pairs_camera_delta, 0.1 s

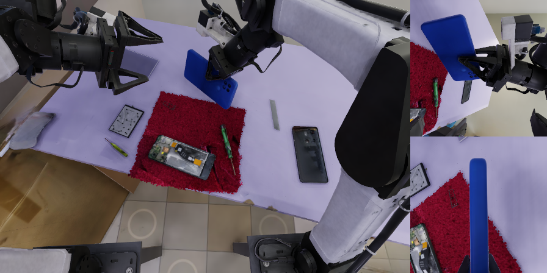R 16 -151 547, -52 24 82, 68 -46 57, 14. L -110 -148 432, 81 -11 57, 44 -52 -73, 92. Camera 556, 2 -42 -91

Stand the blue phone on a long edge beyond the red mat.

R: position x=+5 y=-39 z=+3 rotation rx=+13.3 ry=-2.9 rz=-19.5 grip=-14 | L: position x=-8 y=-2 z=+14 rotation rx=-1.9 ry=-2.1 rz=-0.8
